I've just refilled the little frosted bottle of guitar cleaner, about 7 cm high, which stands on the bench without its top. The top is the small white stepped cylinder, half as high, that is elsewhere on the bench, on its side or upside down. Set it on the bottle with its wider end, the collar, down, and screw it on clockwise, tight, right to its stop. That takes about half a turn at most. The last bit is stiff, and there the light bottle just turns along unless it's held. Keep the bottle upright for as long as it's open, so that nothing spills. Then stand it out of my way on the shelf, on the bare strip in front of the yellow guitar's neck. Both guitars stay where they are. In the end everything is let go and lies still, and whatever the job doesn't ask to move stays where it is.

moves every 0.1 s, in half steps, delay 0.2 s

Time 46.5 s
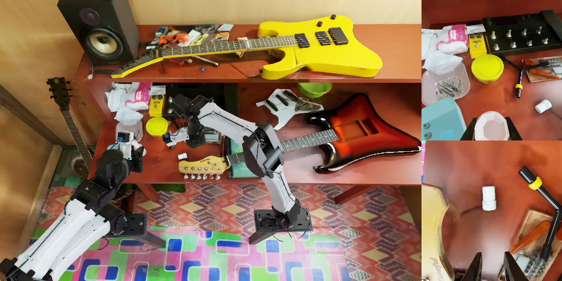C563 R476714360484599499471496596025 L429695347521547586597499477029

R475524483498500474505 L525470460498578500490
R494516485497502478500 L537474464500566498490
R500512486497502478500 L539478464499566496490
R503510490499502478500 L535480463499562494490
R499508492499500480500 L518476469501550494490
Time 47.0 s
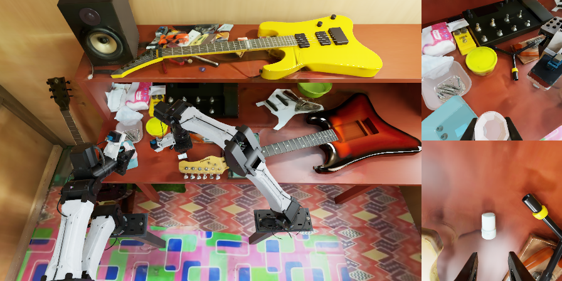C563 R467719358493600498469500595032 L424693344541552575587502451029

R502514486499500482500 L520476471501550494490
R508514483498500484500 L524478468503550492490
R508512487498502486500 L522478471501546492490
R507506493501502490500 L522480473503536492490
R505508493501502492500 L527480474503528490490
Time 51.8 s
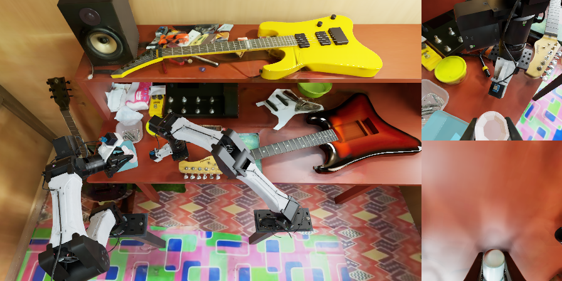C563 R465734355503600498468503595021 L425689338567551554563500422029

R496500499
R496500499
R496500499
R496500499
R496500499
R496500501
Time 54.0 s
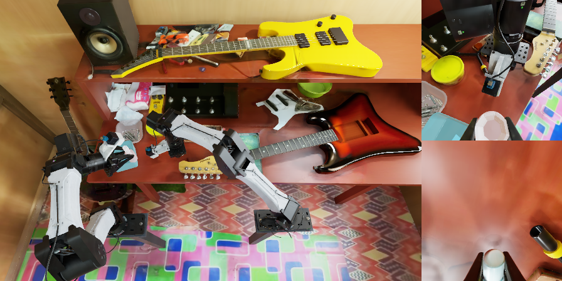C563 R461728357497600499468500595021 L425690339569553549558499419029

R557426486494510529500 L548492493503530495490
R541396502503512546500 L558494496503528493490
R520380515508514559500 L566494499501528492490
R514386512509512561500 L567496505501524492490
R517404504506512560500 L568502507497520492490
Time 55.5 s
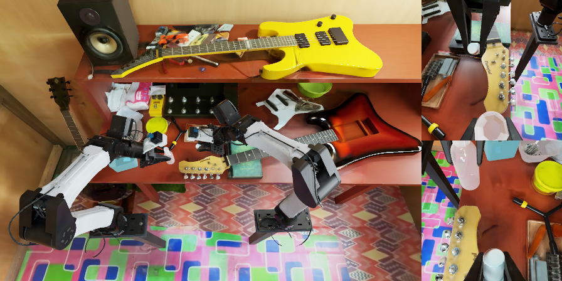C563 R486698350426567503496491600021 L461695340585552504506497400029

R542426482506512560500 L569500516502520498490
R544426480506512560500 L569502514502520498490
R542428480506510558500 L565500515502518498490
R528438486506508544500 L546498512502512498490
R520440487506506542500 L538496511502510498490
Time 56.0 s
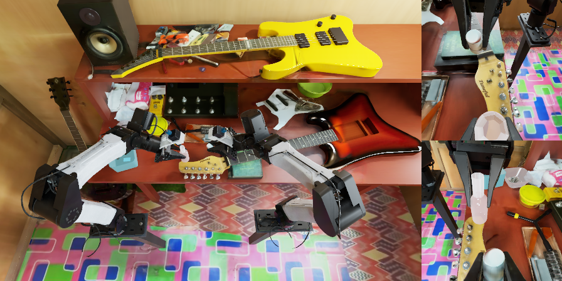C563 R494691347410542511508492599021 L474696342585552492492497400029

R514444488506508540500 L535498507502506498490
R518452485505510538500 L535500507502506498490
R508450489507510533500 L529500506
R499448496508510531500 L523498509
R496452499508510527500 L520496509
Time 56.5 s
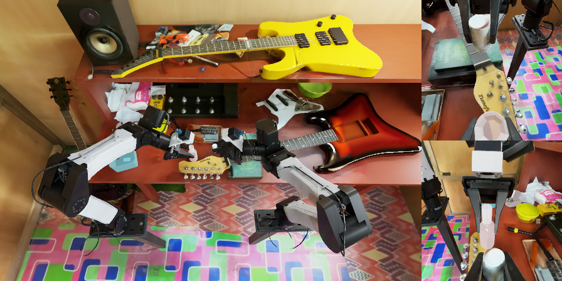C563 R497685344403521514514496599021 L481697342585552486485499401029

R494460499506510525500 L519498507
R492466499505510523500 L520500509
R494470501503512520500 L520500509
R501474504504514516500 L516498510
R505476505506514511500 L511498508
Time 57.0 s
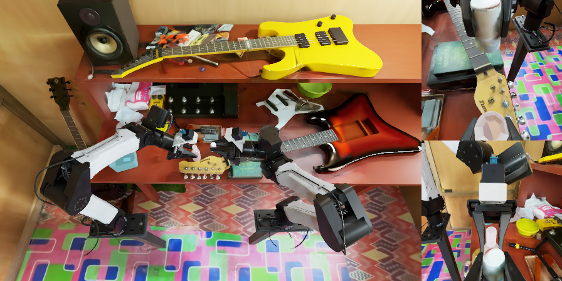C563 R495680343401507515515497599021 L483697343585551486485499401029

R507484507503512508500 L507498507
R507490505503510506500 L507498507
R508494503503510504500 L507498505
R508496503503510504500 L507498505
R506494501502508502500 L505498505
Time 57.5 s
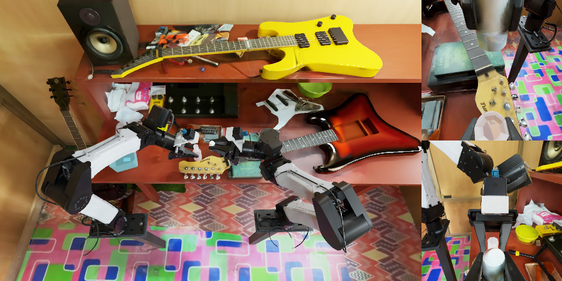C563 R495677343401503517517497599021 L484697343585551487485499401029

R504490501503506504500 L505500503
R502492502
hold
hold
hold
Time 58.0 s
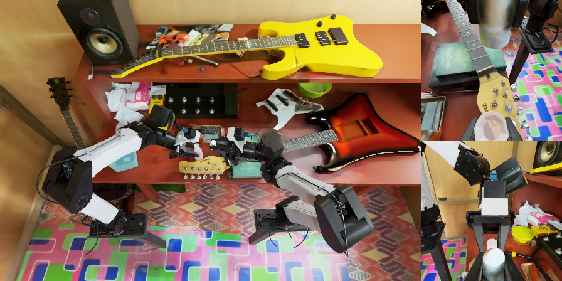C563 R496676344402501521521496598021 L485697344585551487486499401029

hold
R498492498503500508500
R496480499506500515500
R492470501509500523500 L498500500
R492462503512500527500 L498500500500500502490
R489468506510502525500
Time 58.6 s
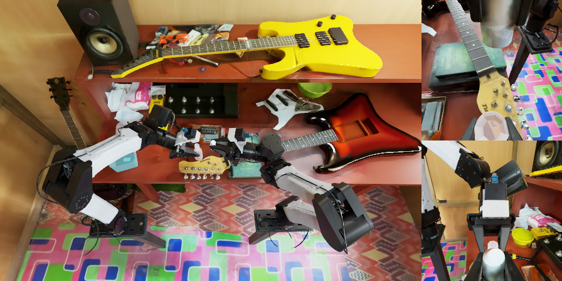C563 R495676343402497521521496598021 L485697344585551487486499401029

R485474506507502523500 L498500500503500504490
R477486509504502516500 L495502497
R473494512501502510500 L495502497
R473494512503504506500 L497502496
R472492514503504506500
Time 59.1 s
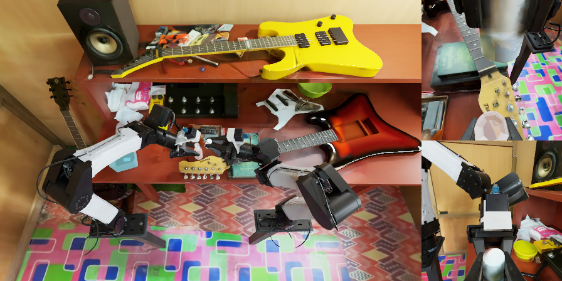C563 R491674344403486520521497598021 L485697344584552488486499401029

R472492516505504503500
R472496518504504501500
R480494517504504501500
R482496517
R482496517504504499500
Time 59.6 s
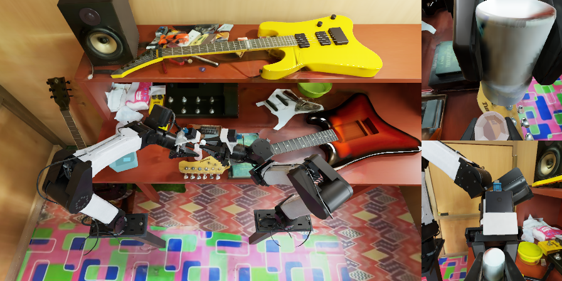C563 R487676344403486520521499598021 L485697344584553487486499401029

R482498515504502497500
R480496513505502495500
R478500513503502495500
R479502511
R486504512
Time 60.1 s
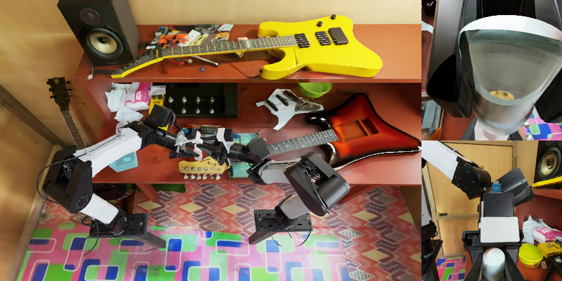C563 R484676345403486520521498598021 L485697344584553487486499401029

R492506513
R492504513
R492502513
R492502513
R493502509
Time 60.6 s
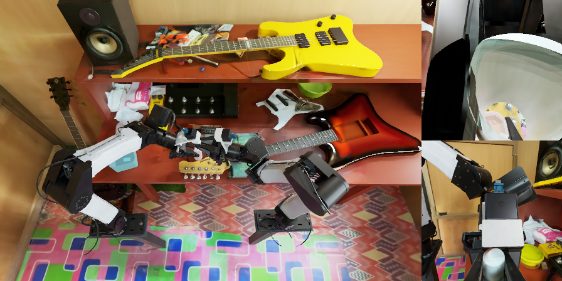C563 R483676345403486521521497598021 L485697344584553487486499401029

R497504505
hold
hold
hold
hold
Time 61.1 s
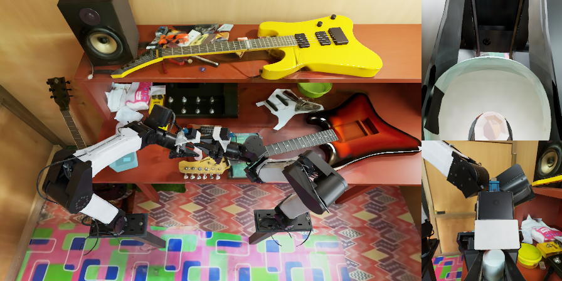C563 R482676346403487521522497598021 L485697344584553487486499401029

hold
R500502500499498494500
R498504500499498490500
R498506498498498486500
R499510496498498484500
R501514496498498484500
R499518496496498484500
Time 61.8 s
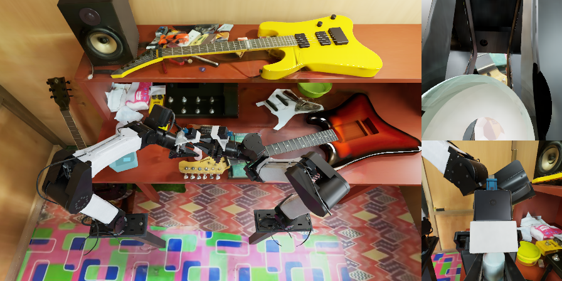C563 R481677347403491522522496597021 L485697344584553488486500401029

R499522496496498484500
R501526496494498485500
R501526490496492488500 L499498494500508500490
R502526486495484491500 L498498488500514500490
R502528484495476493500 L496498486500522500490
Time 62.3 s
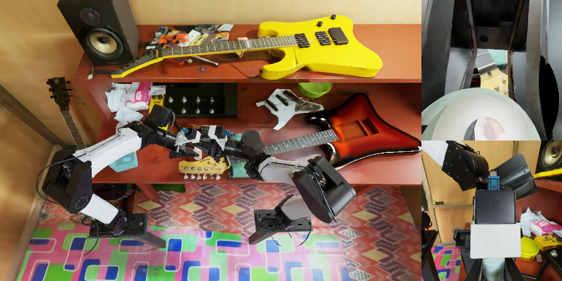C563 R481677347402497521521494598021 L484698344584554488486500401029

R502532486495470493500 L498500486498528498490
R504540487495466493500 L498500488495536497490
R504542485493462493500 L500496484493542493490
R506540483493460493500 L501490480492544489490
R505540481493458493500 L503484475490546487490
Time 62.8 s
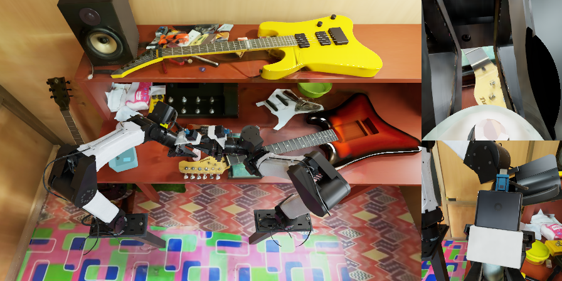C563 R480679346400498507508492599021 L483699344578558480474501403029

R507542481491456491500 L502480473490544485490
R509546480491458491500 L505476475488542486490
R509544480488468490500 L504474473486530484490
R510546482486472490500 L507472475484526484490
R508548487484474490500 L509470477484524484490
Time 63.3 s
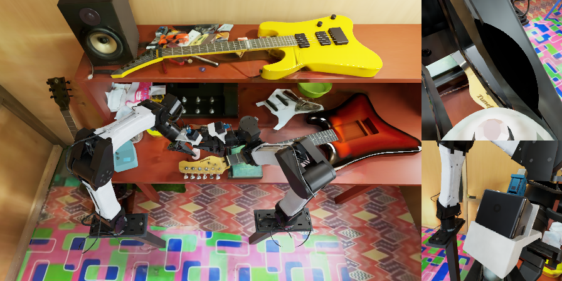C563 R480681345401498485485488598021 L483701345570561463452502413029

R506544497484480490500 L514474486482520484490
R504524497491482493500 L509498491483516492490
R503518495489490493500 L506498487483510492490
R503516493491492495500 L506496487485506492490
R503516493491496495500 L506498487485502492490
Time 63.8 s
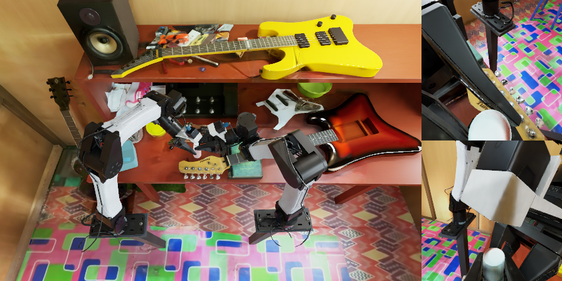C563 R480685345403500474474491596021 L484697345566559453441503420029

R503516495489496495500 L507498489483500494490
R503516495489496495500 L507498489483500494490
R503516495489496495500 L507498489483500494490
R503512495491498495500 L507496489485500494490
R502508498493500495500 L507492493491500493490
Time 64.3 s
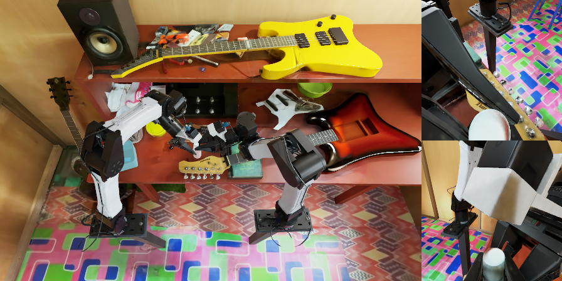C563 R480686345404500472472492596021 L484698345566558452439503421029

R502506500495500497500 L505490495493500495490
L504490497495498495490
L504488497
L504488497
L504488497
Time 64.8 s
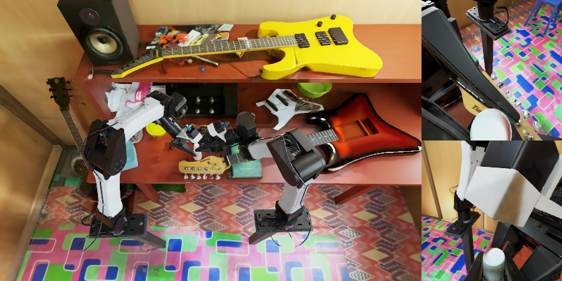C563 R481687344404501471471495595021 L484699344566555449439499421029

L502490498
L502490498
R500504500 L502492498
R500504500 L502492498
R500514500 L502492498
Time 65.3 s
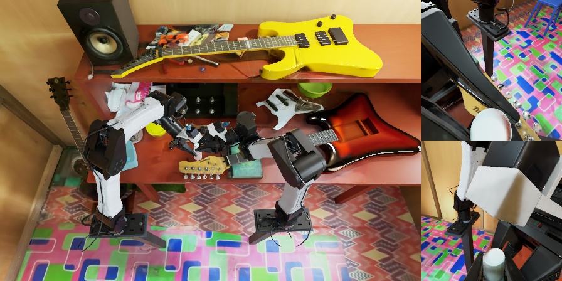C563 R481687344404501471471495595021 L484698344567554449439500421029

R500524500 L502492498
R500524500 L502492498
R500524498 L502494498
R498522502496508499500 L504494501500494498490
R497522507496514499500 L507494507502488498490
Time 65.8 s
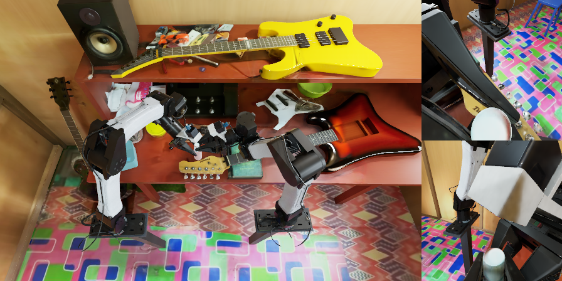C563 R481687345404501471471493595021 L484698344567554449439500420029

R497520508496524499500 L509492509502480498490
R495516511498530498500 L510488513504472497490
R496512513498538500500 L508484515503466495490
R496508515498544500500 L508482517505462495490
R499510518498548500500 L511484521503458495490
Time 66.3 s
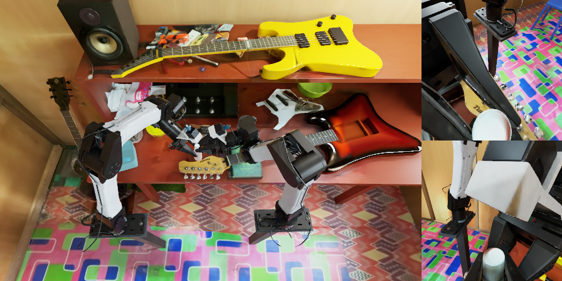C563 R481688345402501479479494598021 L485699344571554455447499415029

R501512522496550499500 L511484523504456497490
R504512526498552498500 L512484527504454497490
R506514527498552498500 L512484529506454499490
R508516529500554498500 L512484531506454499490
R511518533500556498500 L513486533506452501490
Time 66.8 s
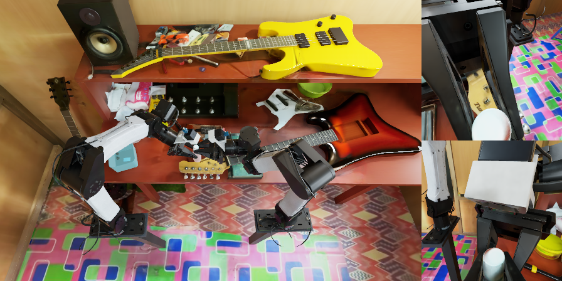C563 R480688344400500500500496600021 L484699342580553472468498405029

R513516535499558496500 L513488535506450501490
R516514538499560496500 L511488537508448499490
R518510540499562494500 L512486541508446499490
R521508546501564494500 L512488545508444501490
R523504549501566494500 L513488551510442501490
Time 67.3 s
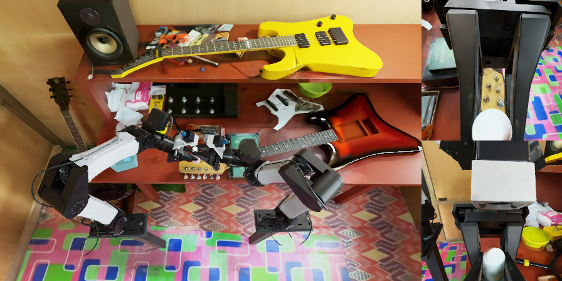C563 R480687343402499522522498598021 L483698340584553489489496401029

R525502551503566495500 L514490553510440501490
R527500551503568495500 L514490553512440500490
R529496550506568497500 L514488553514440500490
R529494546506562499500 L513486551514444498490
R527490545508558501500 L517484548514446496490
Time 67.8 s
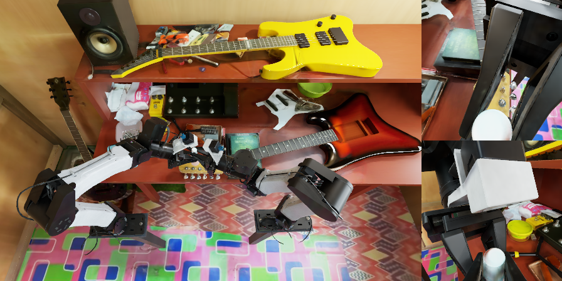C563 R479688343410503544544499590022 L482699339583556507512495401029

R523486537508546501500 L520482542513456492490
R518486530508538501500 L521480535511464492490
R516484530510530501500 L523478533511472490490
R516482530510524503500 L523478533511476490490
R514482528512520500500 L523478533511478490490
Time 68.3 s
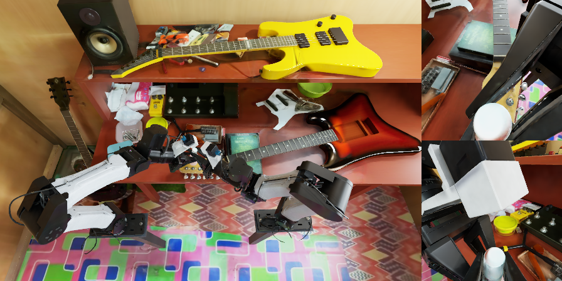C563 R480689344420505560560500580022 L481700340578558522529498404028

R512482525512518500500 L523478533511480490490
R511482523512516500500 L523478531511480490490
R512482525512516500500 L523478531509480491490
R512482525512516500500 L523478531509480491490
R509482523512514500500 L523478531509480491490
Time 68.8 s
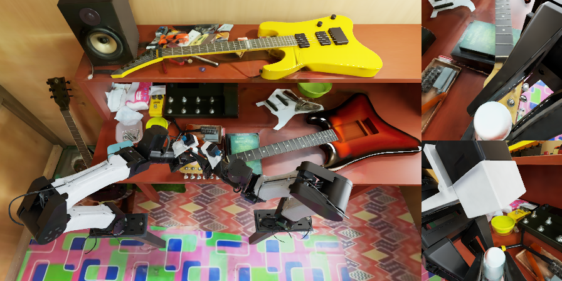C563 R481689344421505562562500579022 L481700341578558523530498405028

R509482523512514500500 L523478531511480490490
R509482521512514500500 L523478531509480491490
R509482521512514500500 L523478531511480490490
R509482521512514500500 L523478531511480490490
R509482521512514500500 L523478531511482490490
R509482521512514500500 L523478531509482491490
R500500500500500500500 L500500500500500500490
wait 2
R505498505 L505498507
R505498509504504497500 L506498511506496499490
